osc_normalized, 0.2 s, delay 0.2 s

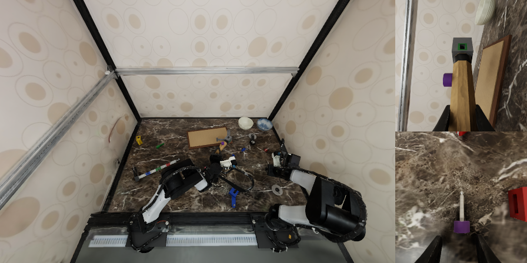R 270 -399 17, 49 -5 -87, -15 -99 -3, 40. L 357 -68 111, 96 -27 -2, -8 -20 -98, 28. Camera -55 64 799, 63 -1 -77, -1 -100 0

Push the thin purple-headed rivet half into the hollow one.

[0.008, -0.007, -0.022, 0.002, 0.001, -0.009, 0.17, 0.000, 0.000, 0.000, 0.000, 0.000, 0.000, 1.00]
